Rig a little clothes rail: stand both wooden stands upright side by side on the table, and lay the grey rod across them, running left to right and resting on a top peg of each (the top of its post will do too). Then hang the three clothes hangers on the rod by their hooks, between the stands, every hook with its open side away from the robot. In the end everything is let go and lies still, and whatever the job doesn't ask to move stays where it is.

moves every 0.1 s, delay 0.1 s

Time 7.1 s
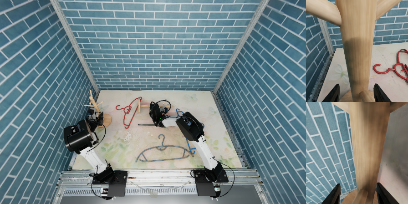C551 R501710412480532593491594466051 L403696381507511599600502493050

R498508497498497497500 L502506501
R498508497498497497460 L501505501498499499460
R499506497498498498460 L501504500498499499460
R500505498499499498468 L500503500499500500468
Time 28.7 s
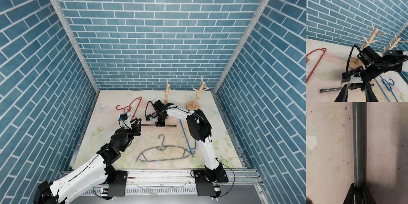C551 R513724370472596500502501600011 L483661346537514592585456473026

R503503500500501499490
R503503500
R503503500
R503494500
R503485500
R503475500
R503466501
R502463502
R501462504
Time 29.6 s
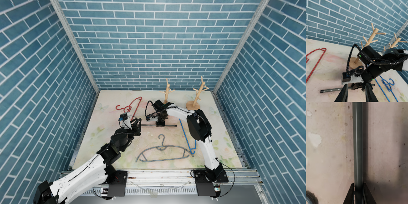C551 R513722369474596498502503600011 L483661346537514592585456473026

R501467504503501501490
R501470504503501501490
R500472504504501501490
R499473505505501502490
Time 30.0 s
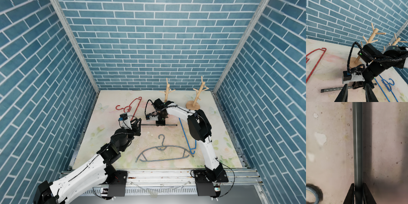C551 R513721369475597497502504600011 L483661346537514592585456473026

R499473506505501502490
R499473506505501502490
R498476506504501502490
R498484505503501502490
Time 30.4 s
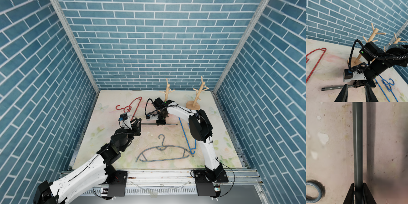C551 R513716370474597499502502600011 L483661346537514592585456473026

R500495502
R502503499
R502505499
R502505499
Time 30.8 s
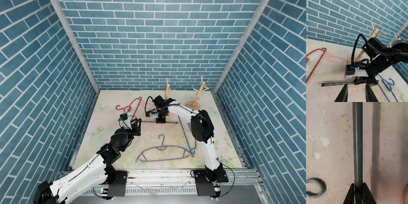C551 R513713371472596501503499600011 L483661346537514592585456473026

R501505499
R501505499
R501505499
R501505499
R501505499
R500504499
R499503500
R499502500
R499502500
R500502500
R500502500
R500502500
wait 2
R504490500504499499490
R509478501508499499490
R514463502513498499490 L508504501498499501500
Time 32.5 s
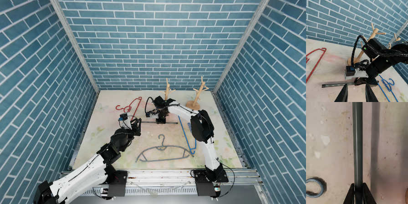C551 R514714370474597501503500600011 L483661346537514592585456473026

R516446506518497501490 L516508502496499501500
R514437510521496502490 L521509503495498501500
R516438512521496502490 L527510505494495501500
R518445512520496501490 L530507506495492500500
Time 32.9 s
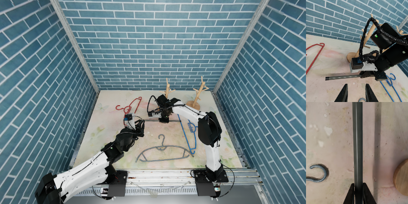C551 R518703369474596512502488599011 L489667346538522590587459473026

R521451512518496500490 L532506506495491499500
R524452514518497500490 L531506507495489498500
R525450515518497500490 L530508508495488498500
R525448515519496501490 L531510507495488498500
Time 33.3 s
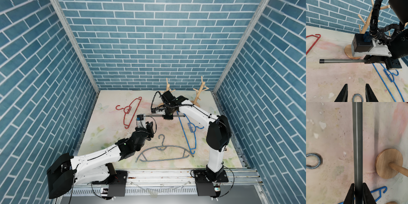C551 R524690372473593525499474597011 L502673347534531589590462479026

R517459511515497501490 L518507505497490498500
R518460511515496501490 L518509504497490499500
R519459512515496500490 L521512504496490501500
R523454513517496501490 L531517504495490502500
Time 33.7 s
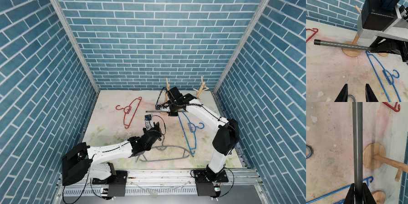C551 R530680375472589535497463593011 L512676348528535589591461487026

R526447515519497501490 L532523503494491503500
R525443515520496502490 L530524503494490504500
R524444515520496501490 L529523503494490504500
R524445517520496501490 L530523502494490504500
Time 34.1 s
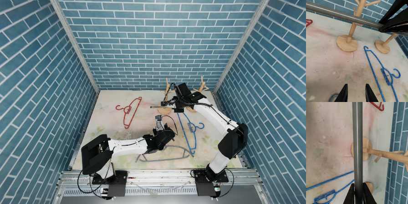C551 R539669378471584546496451587011 L527683350522542588593463494026

R523443518521496502490 L528526501494490505500
R522438519523495503490 L527527501494490506500
R521437521524495503490 L526529501495490507500
R520437523524494503490 L525530500495491507500
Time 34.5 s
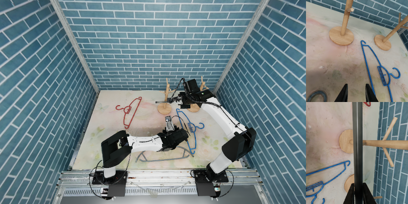C551 R547661383471579555495442581011 L539689351517548586594465501026

R519438525524495503490 L524531500495491507500
R519444529524495503490 L524532499496491508500
R518447531525495503490 L524532499496491508500
R517450532524495503490 L521531497497492509500
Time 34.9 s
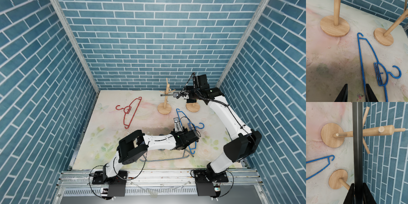C551 R555651390470570565495431572011 L552697352511553584594467508026

R509456524520495502490 L508524497498493508500
R505463523519496502490 L503523496499494508500
R502471524517496502490 L501521496500494508500
R504477525515496502490 L506520497500495507500
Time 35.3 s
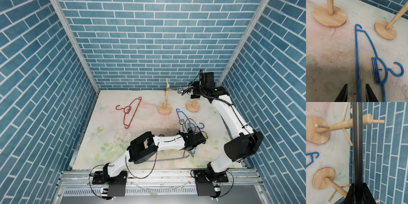C551 R559644397468560573495422562011 L560703352507557582594469513026

R506482524513497501490 L504521496500496508500
R503485519511498501490 L499518496501496508500
R500487515510498500490 L495516498501496507500
R499488513509498501490 L494515499502497507500
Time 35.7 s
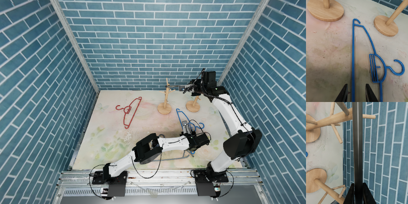C551 R561643402467555577495418557011 L564707351505558581594471515026

R500491514508498501490 L494514500502497506500
R501494514508498501490 L495515501502497506500
R502494514507498500490 L495515501502497506500
R501494513507498500490 L495515501502497506500
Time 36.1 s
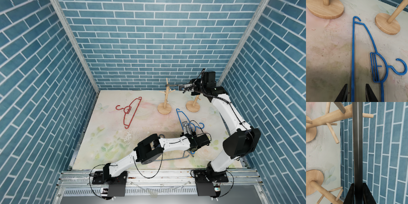C551 R562644404466553578495417555011 L565709351504558581595471516026

R500490511508498500490 L493512501502497506500
R500487508508498500490 L492510501502497505500
R500486506507498501490 L491508500502497505500
R500486506507499501490 L491507500502497505500
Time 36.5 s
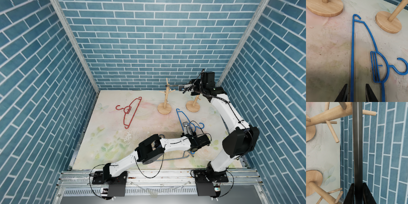C551 R562645406466553578495416554011 L566711352504559581595472516026

R500486505507499501490 L491507500502497505500
R499487505506499500490 L491507500502498505500
R500488504505499500490 L493507500502498505500
R500490503504499500490 L495505500502499504500
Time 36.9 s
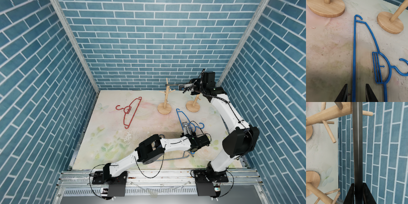C551 R562644407466551579495415552011 L565712352502558581595473517026

R500492502503500500490 L496504500501499503500
R500493501 L499501499
R499495500
R500496499 L501498499
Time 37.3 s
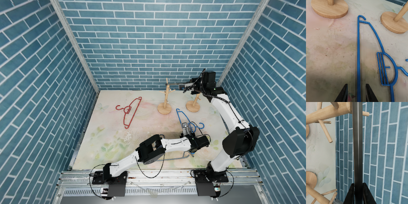C551 R562643408465549580495414550011 L563713352498557582596477518026

R500496499 L502498500
R500496499 L501499500
R500496499
R500497499
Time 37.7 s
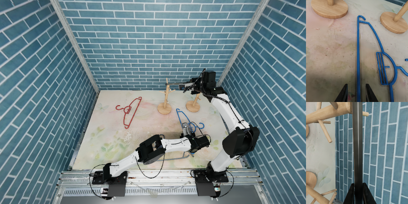C551 R562643408465548580495413550011 L563713352499557582596476518026

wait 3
R501509502500500500490 L502506505
R501517505500499501490 L503513510
R501523506 L504518514
R500527506 L504521515
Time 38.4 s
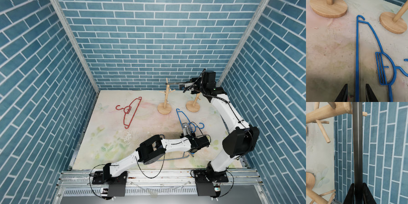C551 R562644408465548581495413549011 L565715352499557582595475518026

R500524506 L502520515499501500500
R500523507 L503517515
R500519506 L504516513
R500516505 L504518510
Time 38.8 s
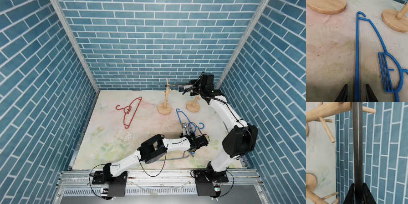C551 R562648409465547581495413548011 L565719355499556583595475518026

R500514504 L504519509
R500515503 L504517509
R500516502497498500490 L503512508
R500517502497499500490 L502509507
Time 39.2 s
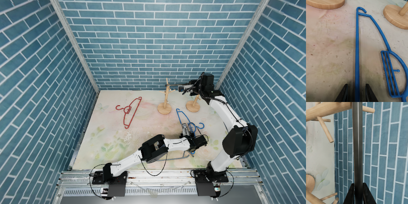C551 R562648410464546582495412547011 L566723357499556583595475517026

R500516502497499500490 L500509505
R499513501 L500509505
R499506501 L499509504
L499509504
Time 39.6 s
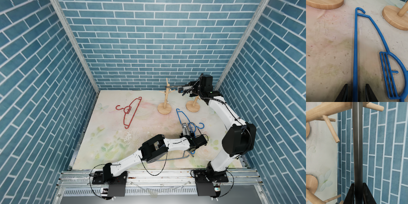C551 R562652410464548580495413549011 L566723358500556583595474517026

L499509503498501501474
L498509502498501501474
L499507500498501501490
L499506499498501501494
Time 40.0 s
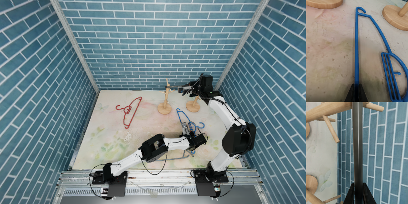C551 R562652411464548580495413549011 L566724359500556583595474517007

L498506498498501502494
L498506498499501502494
L498506498
L498506498
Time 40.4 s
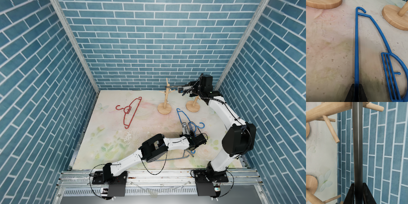C551 R562652411464548580495413549011 L566724359501556583595474517007

L498506498
L498506498
L498496498
L497489497
L497488497
L497483497
L498478498
L498474498
L498472497
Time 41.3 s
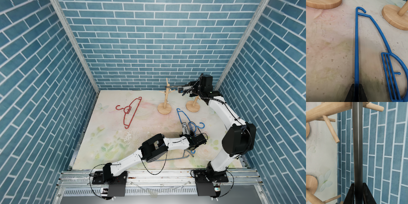C551 R562652411464548580495413549011 L566724359501556583595475516007

L498470497
L498468497
L499465498
L499463498
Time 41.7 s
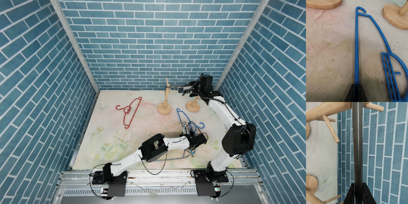C551 R562652411464548580495413549011 L566723359500557582596476517007

L499464498
L499465499
L500465499
L500466499
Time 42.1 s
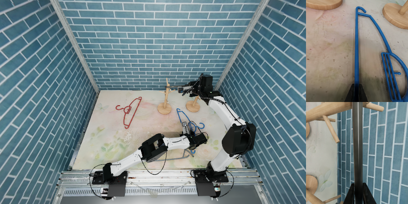C551 R562652411464548580495413549011 L566723359500558581596477517007

L500466499
L500466499
L501467500502499497493
L503472502503499496493
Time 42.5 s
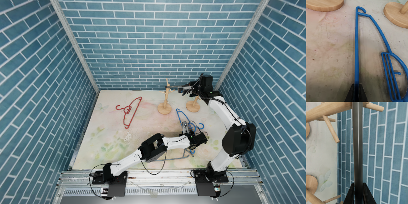C551 R562652411464548580495413549011 L564721358498560580597480517007

L505477504504499494493
L505484504504499495493
L504491503503499496493
L503497503503499498493
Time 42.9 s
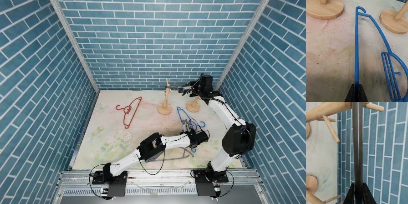C551 R562652411464548580495413549011 L565715358500559581596478516007

L502500502502499499493
L501500502
L501501502
L500502501
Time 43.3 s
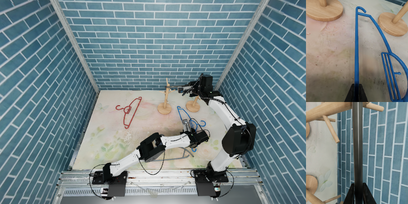C551 R562652411464548580495413549011 L565714358500558582596476517007

L500503500
L500505500
L499505500
L499505500
L499506499
L499506499
L499505499
L499505500
L499505500
R500501500500500500528 L499505499
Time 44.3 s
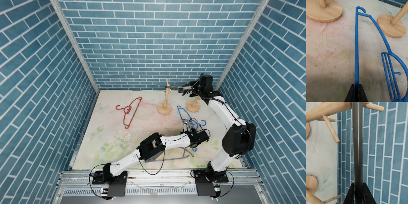C551 R562652411464548580495413549011 L566713359501557582595475517007

R500501500500500500528 L499505499
R500501500500500500521 L501502500501499496493
L503499502502499491493
R502497493 L505495504503498484493
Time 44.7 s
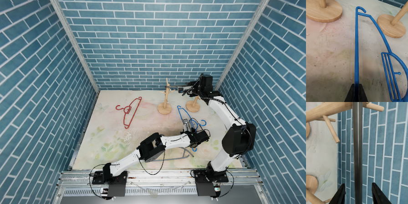C551 R562652410464548580495413549037 L566713359501557582595474517007

R503494486 L507486505504497478493
R506489477 L513471506505497471493
R508483469 L517456509507497466493
R513478462501502502500 L519451510507497464493
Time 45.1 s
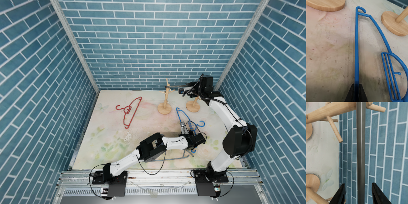C551 R563651407464549580495414550037 L566719359506554584590461518007

R516478458501503503500 L517453511506498466493
R516486460499503504500 L515461509505499470493
R520495463497507508500 L513465509505499472493
R525503464496511512500 L512465509505500471493
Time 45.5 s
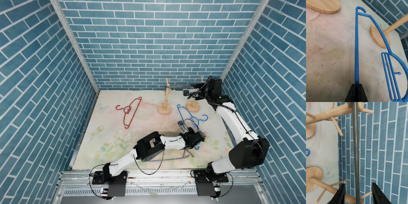C551 R568644397466546582497412548037 L569713361514547587579442519007

R523508470495511512500 L511465508504500474493
R525508471497513514500 L511461511505500472493
R527506472498515516500 L512457513505500469493
R522506477499513514500 L511460511505501473494
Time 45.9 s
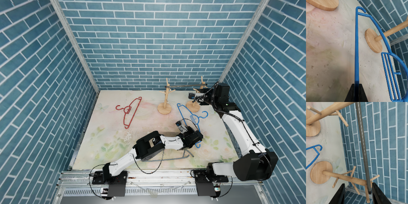C551 R576646387471546584511415551037 L570712364520541589567428518007

R524503478500514515500 L511460512505502472493
R526503478501516516500 L511459513506502470493
R522504483501513513500 L510462510505502474493
R523504481501514514500 L510462512506503473494
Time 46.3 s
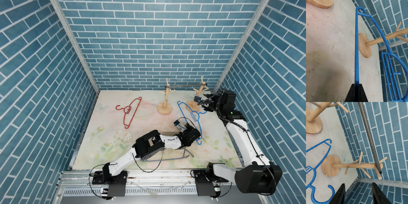C551 R585650380478546586529419551037 L571708368525533591551416516007

R526504480502515516500 L511462513507504471494
R521505483501513513500 L510469509505504476493
R522505480501514514500 L510471510506504475494
R523506479501515516500 L511475511507505474494
